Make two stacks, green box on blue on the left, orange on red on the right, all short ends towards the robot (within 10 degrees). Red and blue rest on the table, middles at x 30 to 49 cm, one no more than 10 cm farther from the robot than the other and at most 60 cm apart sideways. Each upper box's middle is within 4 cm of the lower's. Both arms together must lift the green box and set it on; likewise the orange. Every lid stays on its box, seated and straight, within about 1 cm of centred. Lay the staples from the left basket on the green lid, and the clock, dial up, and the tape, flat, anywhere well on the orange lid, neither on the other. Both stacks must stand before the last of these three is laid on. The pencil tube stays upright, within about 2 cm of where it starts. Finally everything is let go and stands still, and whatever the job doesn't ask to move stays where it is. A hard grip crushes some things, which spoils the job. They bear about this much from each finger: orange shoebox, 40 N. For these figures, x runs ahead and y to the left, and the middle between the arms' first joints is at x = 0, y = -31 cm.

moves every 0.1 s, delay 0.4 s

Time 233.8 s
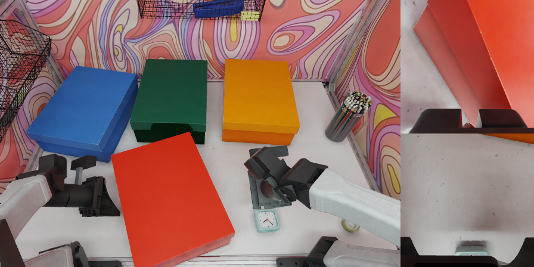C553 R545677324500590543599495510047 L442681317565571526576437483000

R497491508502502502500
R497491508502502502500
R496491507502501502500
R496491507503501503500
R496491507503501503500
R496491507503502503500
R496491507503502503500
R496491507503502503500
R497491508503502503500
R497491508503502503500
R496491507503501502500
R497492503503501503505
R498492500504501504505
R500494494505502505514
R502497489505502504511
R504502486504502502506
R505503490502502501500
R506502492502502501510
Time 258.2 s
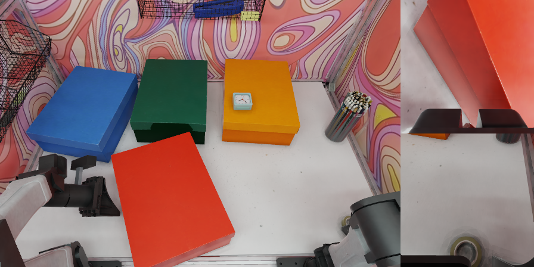C553 R610691313486567573598500520068 L442681317565571526576437483000

R499496504
R499496504
R499497504
R499497503
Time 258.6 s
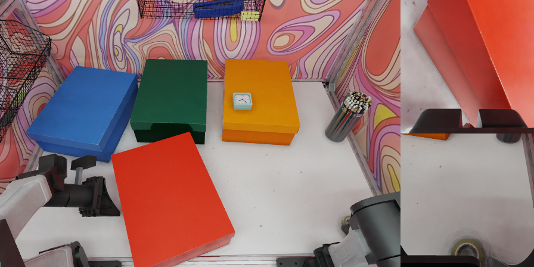C553 R610691314485567573598501519053 L442681317565571526576437483000

R500496503
R500496503502500500486
R500496503502500500486
R500497503
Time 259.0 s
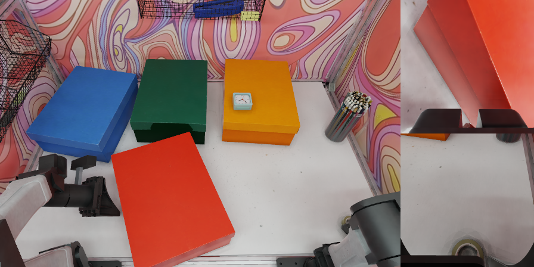C553 R610691314485567573598501519057 L442681317565571526576437483000

R500496503
R500496503
R500497503
R500497503502500500486
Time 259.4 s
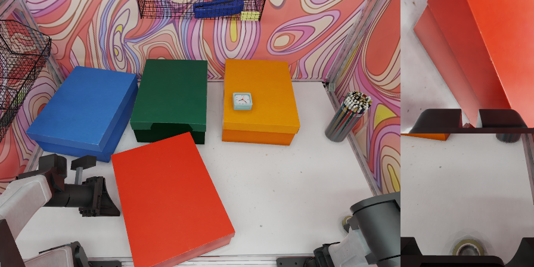C553 R610691314485567573598501519043 L442681317565571526576437483000

R500496503502500500486
R500497503502500500488
R500496503502500500489
R500496503502500500489
R500497503502500500489
R500497503
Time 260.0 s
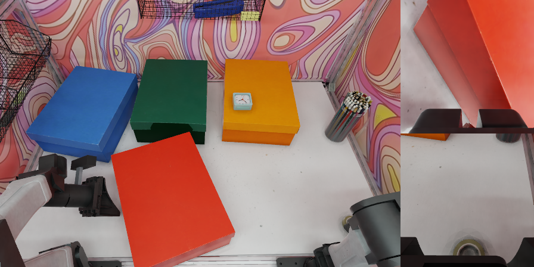C553 R610691314485567573598501519041 L442681317565571526576437483000

R500497503
R500496503
R500497503
R500497503
R500497503
R500497503
R500497503
R500497503
R500497503
R500497502
R500498502
R500498501
hold
